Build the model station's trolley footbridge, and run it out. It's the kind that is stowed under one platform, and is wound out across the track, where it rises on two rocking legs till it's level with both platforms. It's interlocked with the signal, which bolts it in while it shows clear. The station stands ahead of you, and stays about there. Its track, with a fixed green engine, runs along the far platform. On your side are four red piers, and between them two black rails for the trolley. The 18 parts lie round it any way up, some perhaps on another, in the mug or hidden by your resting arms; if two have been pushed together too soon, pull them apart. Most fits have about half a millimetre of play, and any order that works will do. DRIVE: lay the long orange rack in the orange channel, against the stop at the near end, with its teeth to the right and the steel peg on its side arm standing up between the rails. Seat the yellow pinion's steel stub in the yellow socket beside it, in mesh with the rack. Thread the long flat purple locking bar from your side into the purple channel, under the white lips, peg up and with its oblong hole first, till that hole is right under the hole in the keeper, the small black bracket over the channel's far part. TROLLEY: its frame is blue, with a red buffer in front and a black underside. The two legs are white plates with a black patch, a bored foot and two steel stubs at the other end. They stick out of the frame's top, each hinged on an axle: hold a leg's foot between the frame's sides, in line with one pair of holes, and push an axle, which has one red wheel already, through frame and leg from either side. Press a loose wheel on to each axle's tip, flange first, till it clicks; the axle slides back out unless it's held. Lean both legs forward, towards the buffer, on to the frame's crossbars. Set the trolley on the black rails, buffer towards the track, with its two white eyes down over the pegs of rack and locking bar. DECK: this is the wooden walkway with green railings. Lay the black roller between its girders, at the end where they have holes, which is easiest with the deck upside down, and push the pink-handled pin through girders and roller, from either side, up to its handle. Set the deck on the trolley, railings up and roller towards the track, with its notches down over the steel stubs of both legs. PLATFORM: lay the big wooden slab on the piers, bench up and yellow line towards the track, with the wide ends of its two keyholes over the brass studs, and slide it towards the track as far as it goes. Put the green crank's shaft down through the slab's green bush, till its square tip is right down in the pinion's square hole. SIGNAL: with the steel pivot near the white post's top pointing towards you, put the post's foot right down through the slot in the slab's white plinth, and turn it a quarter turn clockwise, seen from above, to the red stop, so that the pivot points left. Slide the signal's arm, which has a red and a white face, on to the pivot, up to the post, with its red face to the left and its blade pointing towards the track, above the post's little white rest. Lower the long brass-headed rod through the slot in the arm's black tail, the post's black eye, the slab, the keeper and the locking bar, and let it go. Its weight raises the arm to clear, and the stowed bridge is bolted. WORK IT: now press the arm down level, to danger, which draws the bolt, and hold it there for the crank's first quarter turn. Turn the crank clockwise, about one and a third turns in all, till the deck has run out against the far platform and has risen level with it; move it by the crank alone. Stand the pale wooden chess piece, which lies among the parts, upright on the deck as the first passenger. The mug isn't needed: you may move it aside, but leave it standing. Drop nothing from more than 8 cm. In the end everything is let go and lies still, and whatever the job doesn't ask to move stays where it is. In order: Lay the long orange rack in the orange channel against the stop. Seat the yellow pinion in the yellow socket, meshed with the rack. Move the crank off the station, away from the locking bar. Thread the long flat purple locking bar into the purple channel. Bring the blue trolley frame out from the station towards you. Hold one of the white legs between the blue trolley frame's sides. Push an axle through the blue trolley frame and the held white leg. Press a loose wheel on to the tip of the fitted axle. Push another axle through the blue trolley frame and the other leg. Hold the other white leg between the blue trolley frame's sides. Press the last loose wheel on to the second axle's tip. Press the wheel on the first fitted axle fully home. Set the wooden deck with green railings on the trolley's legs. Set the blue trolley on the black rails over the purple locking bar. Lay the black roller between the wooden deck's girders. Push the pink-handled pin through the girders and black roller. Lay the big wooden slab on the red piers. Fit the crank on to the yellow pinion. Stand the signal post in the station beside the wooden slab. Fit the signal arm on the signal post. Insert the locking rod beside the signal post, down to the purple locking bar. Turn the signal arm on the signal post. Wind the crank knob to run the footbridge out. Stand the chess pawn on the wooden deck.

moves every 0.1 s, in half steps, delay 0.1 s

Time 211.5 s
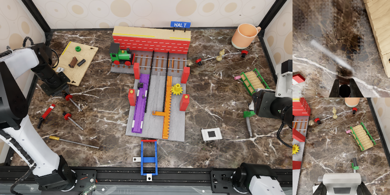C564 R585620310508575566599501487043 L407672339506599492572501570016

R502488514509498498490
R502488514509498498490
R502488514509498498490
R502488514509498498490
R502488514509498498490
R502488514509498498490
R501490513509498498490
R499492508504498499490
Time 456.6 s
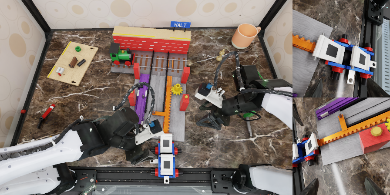C564 R548651308436577503539530587076 L502657278566575492524469408073

R581502554497530476511 L499514498481470530507
R584504551496532477511 L496514498481470530507
R586504550496530477506 L496514498482470529500
R589508547496530477500 L494514500484468530500
R592512545496530477500 L496514498485468532500
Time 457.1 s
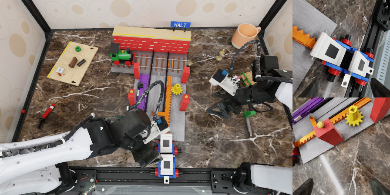C564 R562650319444581517557524578087 L505657277557582493542464417080

R593516543496530477500 L495514497487468530500
R596518541497532479500 L493514498487468530500
R601520540499532477500 L490514498489466530500
R601520537499530477500 L490512498489466530500
R604518534499530477500 L490512495492466531500
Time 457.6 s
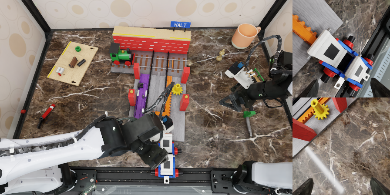C564 R577652326454585527573519565087 L508658275547588495559464428080

R607518532499530477500 L489512496493464532500
R607518529497532479500 L487512498493464532500
R609518525496532477500 L486512499496464532500
R611516521496532477500 L485512497498464531500
R611516518496530477500 L483512496499464533500
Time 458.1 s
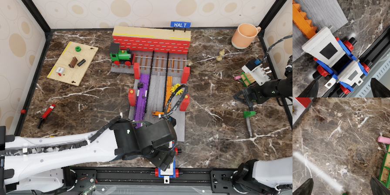C564 R594654331466587535585513551087 L511658273537593498575469441080

R613516511496530480500 L483512496502462533500
R612516506496530480500 L482510497503462531500
R603516503494528481500 L479510500505464530500
R576512503494522484500 L474508504504472526500
R567510500494518484500 L476508503508466528500
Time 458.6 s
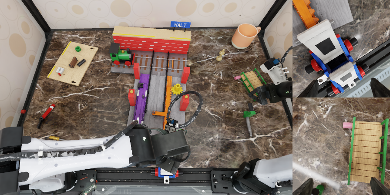C564 R611657332478589540593507536087 L513658271527596503587477456080

R562510499493516485500 L477506498511464531500
R558510497494516487500 L479506497511466528500
R547508499492512488500 L479504497514462528500
R531508499494508490500 L474504501516458531500
R526506499492506491500 L476504503516464528500
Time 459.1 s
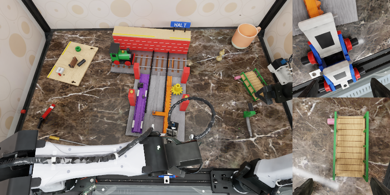C564 R616657332483589541595504531087 L516657267518598510595486473080

R524506497492506491500 L473504502517468525500
R524508497492506491500 L466502506518468524500
R523508499493506492500 L470500505519468525500
R523508499493506492500 L471500506518474524500
R521508497493506492500 L470500508518476521500
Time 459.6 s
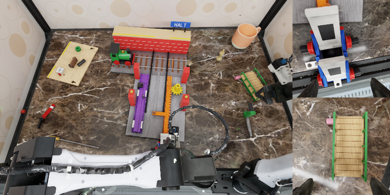C564 R617657332483589542595503531087 L518657264511598517599491488080

R521508497492506494500 L465500509518476521500
R521508497492506494500 L466500513517482520500
R521508497492506494500 L468502515514488519500
R521506497493506492500 L465504517511492519500
R521506497493506492500 L466502516510496518500
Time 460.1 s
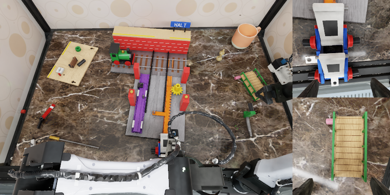C564 R617657333484590541595503531087 L518657264507597522600494497080

R519506497493506492500 L469502516510498518500
R517506496495504494500 L469502516510498518500
R516504497495504494500 L469502516510498518500
R514504498495504494500 L471504515509498516500
R516504497495504494500 L471504515509498516500
